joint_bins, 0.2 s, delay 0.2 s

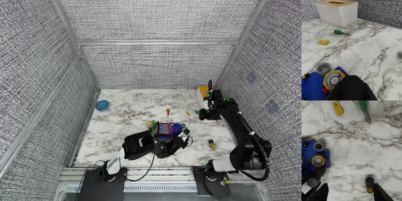R joints 0 83 75 -67 0 0, 301 -304 181, 26 0 -97, 0 -100 0, 62. L joints -71 127 60 49 -25 -5, 238 -192 65, 66 -69 -29, -73 -68 -5, 30. Camera -138 52 897, 64 0 -77, 0 -100 -1

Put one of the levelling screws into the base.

128 128 128 128 128 128 170 128 128 128 128 128 128 0
